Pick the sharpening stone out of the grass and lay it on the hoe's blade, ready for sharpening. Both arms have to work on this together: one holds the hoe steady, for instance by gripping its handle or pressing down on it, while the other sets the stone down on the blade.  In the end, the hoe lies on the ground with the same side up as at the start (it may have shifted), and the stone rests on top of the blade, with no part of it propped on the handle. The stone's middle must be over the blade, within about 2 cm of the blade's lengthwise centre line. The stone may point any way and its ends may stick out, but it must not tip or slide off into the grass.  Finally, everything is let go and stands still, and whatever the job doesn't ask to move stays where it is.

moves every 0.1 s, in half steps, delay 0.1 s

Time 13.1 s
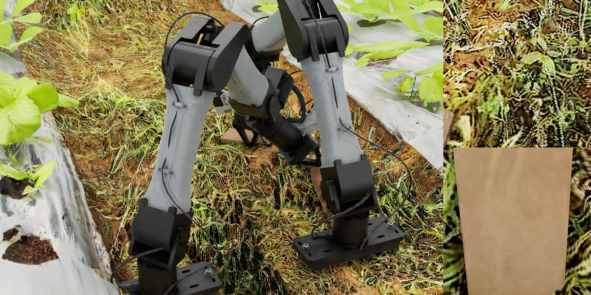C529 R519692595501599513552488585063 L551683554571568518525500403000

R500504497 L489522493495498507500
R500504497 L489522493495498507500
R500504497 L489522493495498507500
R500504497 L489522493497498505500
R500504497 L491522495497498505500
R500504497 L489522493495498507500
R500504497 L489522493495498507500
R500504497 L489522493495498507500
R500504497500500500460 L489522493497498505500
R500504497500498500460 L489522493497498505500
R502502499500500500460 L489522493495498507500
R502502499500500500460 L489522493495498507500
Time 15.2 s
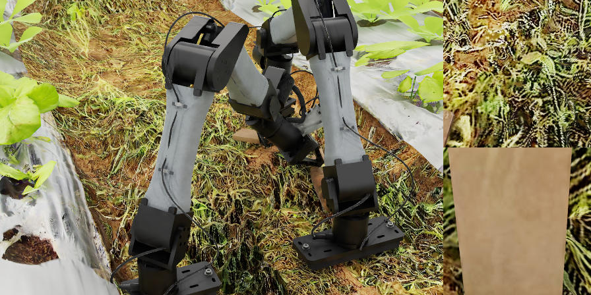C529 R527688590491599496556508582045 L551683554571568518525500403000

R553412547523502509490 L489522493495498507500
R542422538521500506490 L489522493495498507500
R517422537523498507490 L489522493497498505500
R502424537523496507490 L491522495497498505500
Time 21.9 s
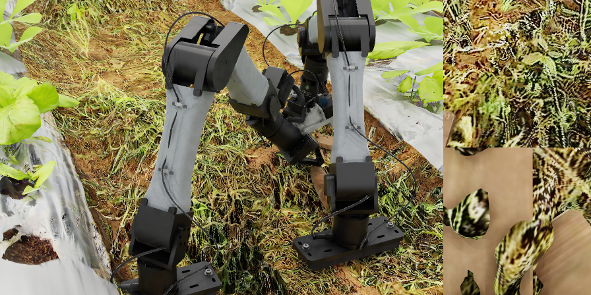C529 R546691600489599508559500581075 L551683554571568518525500403000

R489508483491500502500 L489522493495498507500
R489508483491498502500 L489522493495498507500
R490488482493498503500 L489522493497498505500
R492468484493498503500 L489522493497498505500
R496428495 L489522493495498507500
R498390517508500504500 L488522492495498507500
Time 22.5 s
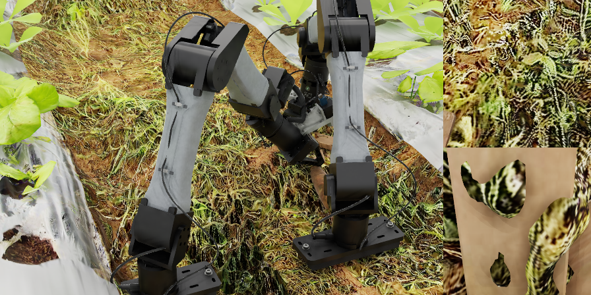C529 R546690594489599498559508581075 L551683554571568518525500403000

R516352536518500503500 L489522493497498505500
R534330545524500504500 L489522493497498505500
R529360546528500503500 L488522492495498507500
R538362544531500503500 L488522492495498507500
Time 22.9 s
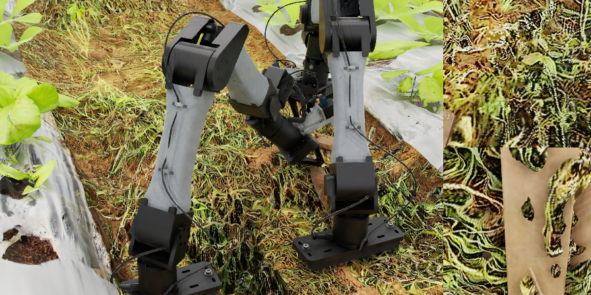C529 R548676593489599492558513580075 L551683554571568518525500403000

R541358528524498504500 L489522493495498507500
R532378530525498503500 L489522493497498505500
R521418535525500503500 L489522493497498505500
R506452521518498503500 L488522492495498507500
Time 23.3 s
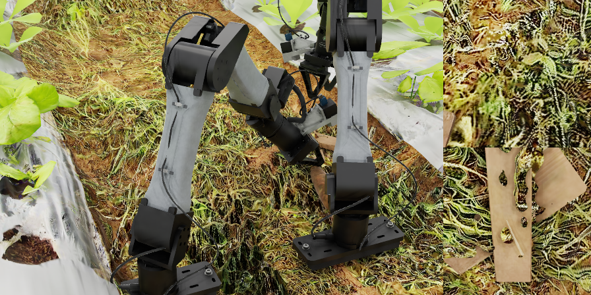C529 R554662596489599496558509581075 L551683554571568518525500403000

R502456519517500502500 L488522492495498507500
R502458519517500502500 L489522493495498507500
R502458519517500502500 L489522493497498505500
R503462516515500503500 L489520493497498505500
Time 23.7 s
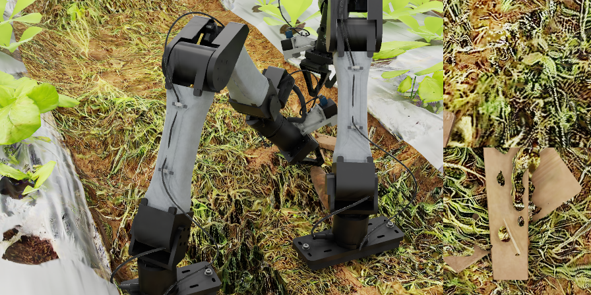C529 R554661597489599498558508581075 L551683554571568518525500403000

R503470510511500501500 L489522493495498507500
R503474503508502501500 L488522492495498507500
R501480502506500501500 L489522493497498505500
R500486500 L489522493497498505500
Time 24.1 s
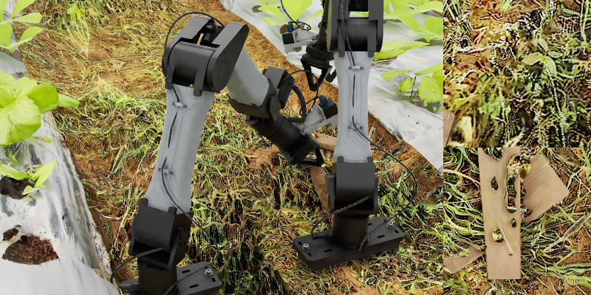C529 R554658598488599502558505581075 L551683554571568518525500403000

R501496502 L488522492495498507500
L488522492495498507500
L489522493495498507500
L495508497498500501500
L501496502500500500500
L495492497497500503500
L489486493495498507500
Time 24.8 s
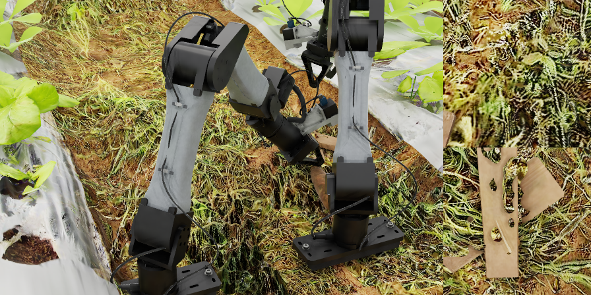C529 R554656599488599504558504582075 L551683554571568518525500403000

L487450493
L485416494
L458388490
L438364496512502490500
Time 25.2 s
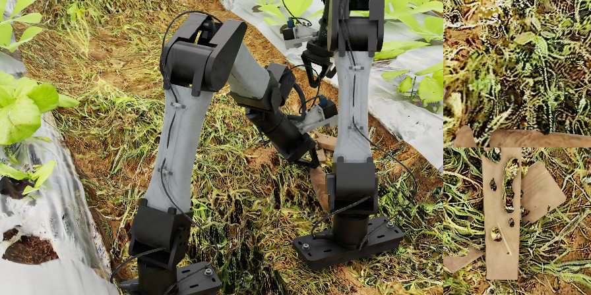C529 R554656599488599504558504582075 L547683550564576513527493404000

L445362506522504482500
L456380510522506480500
L476412496515508480500
L485428491510510481500
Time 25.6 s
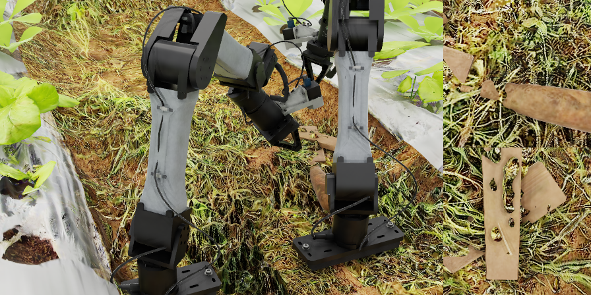C529 R554656599488599504558504582075 L537672550562577516530496405000

L489426493510508481500
L492422496512508480500
L495420497515508480500
L495424497513508481500
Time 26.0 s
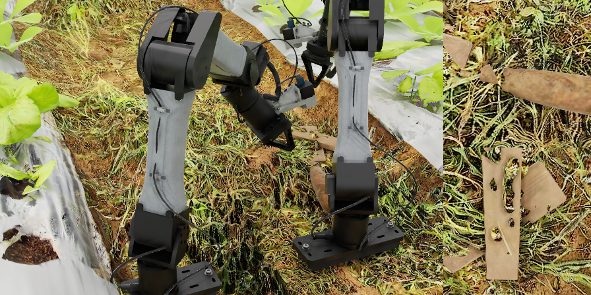C529 R554656598488599504558504582075 L534671549562577515529496404000

L493426495512508480500
L496428498512506480500
L502430499512506480500
L506432498512508480500
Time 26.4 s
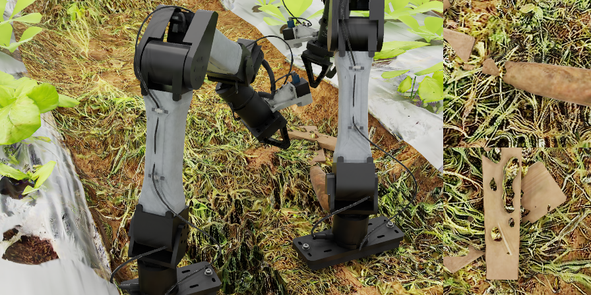C529 R554656598488599504558504582075 L532670548562577515529496404000

L507434499512508480500
L507434499512506480500
L507434499512506480500
L509442498510506484500
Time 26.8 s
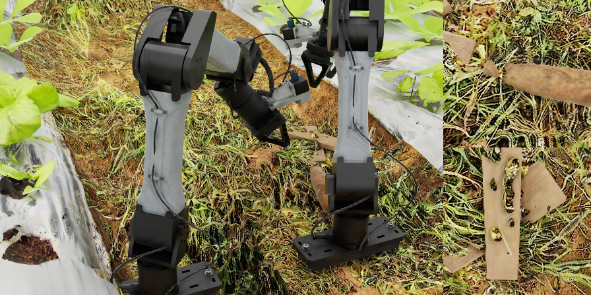C529 R554656598488599504558504582075 L531667548564575516528497404000

L509462498507506487500
L507480499504504492500
L504490502
L503494503
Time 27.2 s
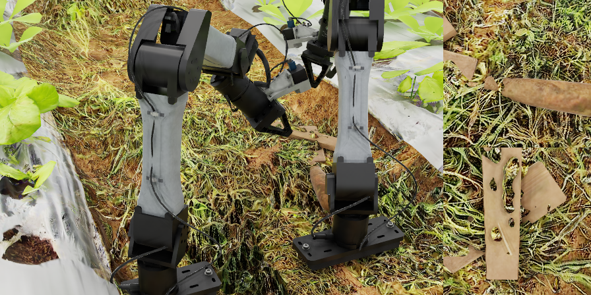C529 R554656598488599504558504582075 L532662548568571516525498403000

L501494504
L501496504
hold
hold
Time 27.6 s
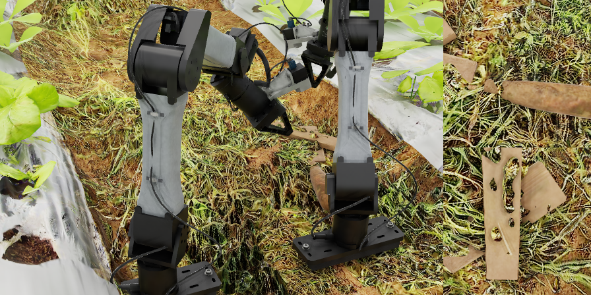C529 R554656598488599504558504582075 L533661548569570516525498403000

hold
hold
hold
hold
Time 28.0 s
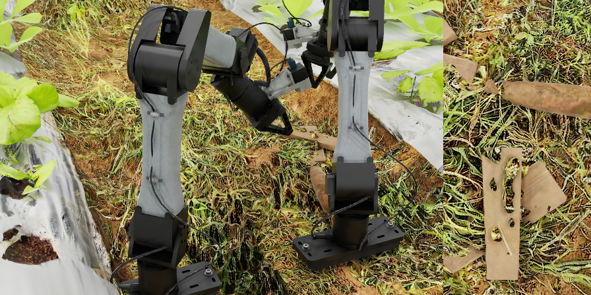C529 R554657599488599503558504582075 L533661548569570516525498403000

hold
hold
hold
hold
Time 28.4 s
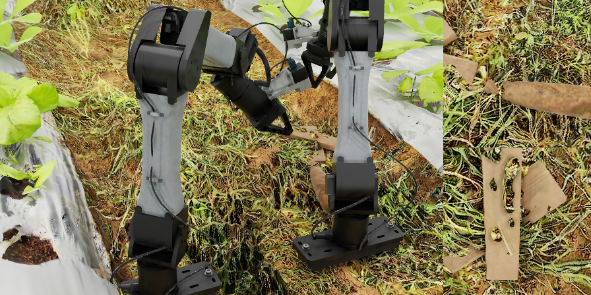C529 R554657599488599503558504582075 L533661548569570517525498403000

hold
hold
hold
hold
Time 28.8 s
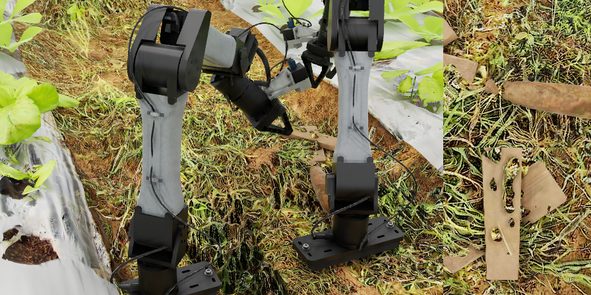C529 R554657599488599503558504582075 L533661548569570517525498403000

done
